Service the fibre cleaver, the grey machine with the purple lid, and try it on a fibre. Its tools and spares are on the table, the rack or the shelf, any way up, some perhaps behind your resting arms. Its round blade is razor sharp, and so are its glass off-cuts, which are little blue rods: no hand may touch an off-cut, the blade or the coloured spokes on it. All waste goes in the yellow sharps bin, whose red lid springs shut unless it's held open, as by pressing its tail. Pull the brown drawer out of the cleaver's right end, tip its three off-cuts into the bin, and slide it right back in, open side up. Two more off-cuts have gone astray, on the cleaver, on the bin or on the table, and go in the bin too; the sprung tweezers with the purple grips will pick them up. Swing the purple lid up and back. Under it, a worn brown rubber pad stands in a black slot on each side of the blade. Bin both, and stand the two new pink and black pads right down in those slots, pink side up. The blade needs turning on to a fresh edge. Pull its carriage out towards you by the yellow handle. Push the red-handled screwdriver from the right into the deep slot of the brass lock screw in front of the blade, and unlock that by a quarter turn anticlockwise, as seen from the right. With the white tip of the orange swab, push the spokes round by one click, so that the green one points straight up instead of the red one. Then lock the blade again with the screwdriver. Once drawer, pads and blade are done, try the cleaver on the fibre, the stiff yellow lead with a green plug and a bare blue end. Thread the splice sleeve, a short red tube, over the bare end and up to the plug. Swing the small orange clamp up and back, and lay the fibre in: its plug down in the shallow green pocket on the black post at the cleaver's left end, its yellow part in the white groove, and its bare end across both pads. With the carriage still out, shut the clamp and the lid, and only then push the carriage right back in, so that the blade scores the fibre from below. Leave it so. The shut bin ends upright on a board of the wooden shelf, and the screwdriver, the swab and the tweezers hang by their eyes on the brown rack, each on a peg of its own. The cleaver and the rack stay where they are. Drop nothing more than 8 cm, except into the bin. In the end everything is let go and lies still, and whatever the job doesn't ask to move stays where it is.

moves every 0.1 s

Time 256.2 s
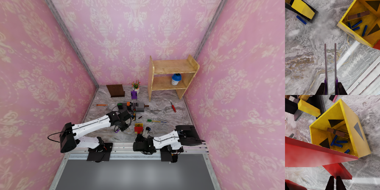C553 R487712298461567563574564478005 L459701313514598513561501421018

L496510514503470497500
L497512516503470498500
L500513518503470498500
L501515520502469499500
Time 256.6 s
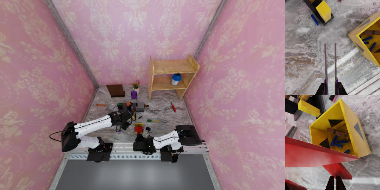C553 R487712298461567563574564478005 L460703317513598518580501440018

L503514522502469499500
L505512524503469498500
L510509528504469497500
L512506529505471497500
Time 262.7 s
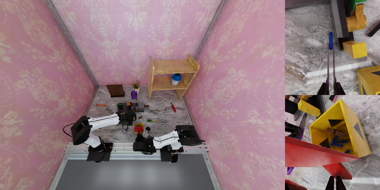C553 R487712298461567563574564478005 L465712327507596528598498482015

L499492499
L499496499500500500500
L499498500500500500500
L498501499499500501500
L498504498
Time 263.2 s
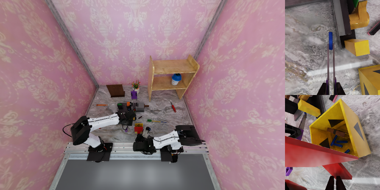C553 R487712298461567563574564478005 L464712327506596527598499482015

L498505498499500502500
L498504498
hold
hold
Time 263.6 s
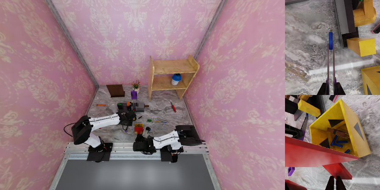C553 R487712298461567563574564478005 L464714326505596526598500482014

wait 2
L495495493500507500500
L490491486500515500500
L487486481500522500500
L489481479500527498500
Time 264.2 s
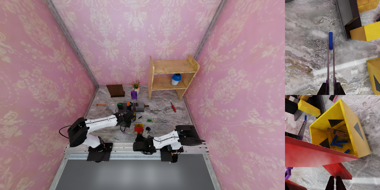C553 R487712298461567563574564478005 L460712323507596526596501472014

L492481479499530498500
L492484478498531500500
L494486479498532500500
L496487480498532500500
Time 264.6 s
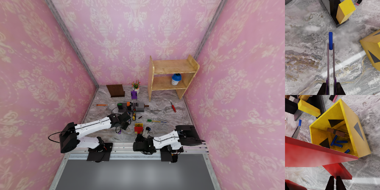C553 R487712298461567563574564478005 L457707318514596524585501447014

L498487481498532500500
L500487483498532500500
L503487485498532500500
L506485488499532499500
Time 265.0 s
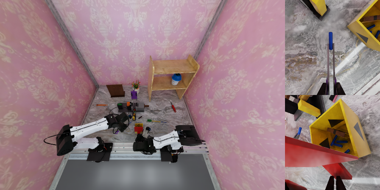C553 R487712298461567563574564478005 L456706314517597518566502425014

L510483492499532498500
L515479495500532496500
L519478498500532496500
L521481499499532496500
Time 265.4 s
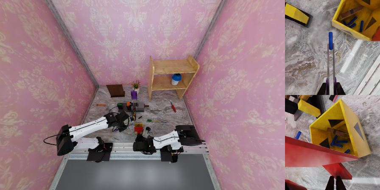C553 R487712298461567563574564478005 L459702313521597512542502409014

L523484500498532497500
L524485501498532497500
L527484503499533497500
L529484504499532496500
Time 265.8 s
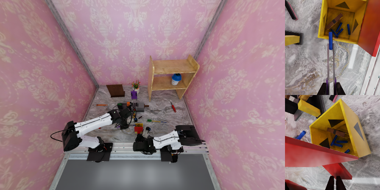C553 R487712298461567563574564478005 L465700314522597505515502401014

L530486506498531496500
L528489505498527496500
L525490504498524496500
L517491500498517496500
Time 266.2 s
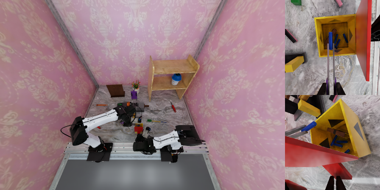C553 R487712298461567563574564478005 L473699318523597500491502400014

L511495498498512495500
L507499496497507496500
L507502496497505496500
L505505496497504497500
